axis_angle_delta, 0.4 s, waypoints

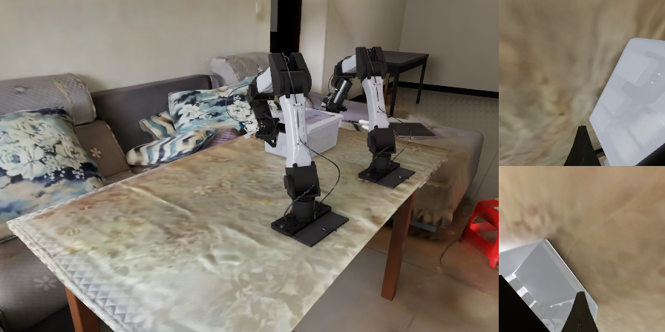R 367 -433 80, 24 32 -92, -54 -74 -40, 0. L 333 -27 77, -1 -42 -91, 36 -85 39, 0. Camera -533 988 553, 64 -66 -39, -71 -70 0

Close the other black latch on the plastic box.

right position: 0.0 0.0 0.0; rotation: 0.56 -0.28 0.78 0.1
left position: 0.6 -0.9 0.4; rotation: -0.62 -0.43 0.66 1.5
